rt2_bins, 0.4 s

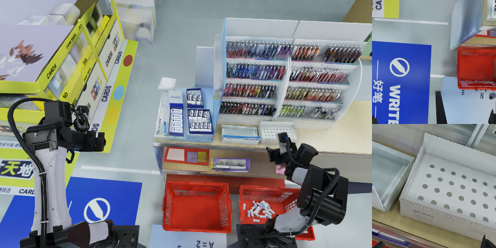R 382 -418 61, 85 10 -51, 22 -96 19, 78. L 277 350 297, 44 -1 -90, -2 -100 0, 92. Camera -94 16 955, 56 -1 -83, -1 -100 0

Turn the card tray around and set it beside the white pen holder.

0 139 145 152 99 147 174 62 128 128 128 128 128 128 0
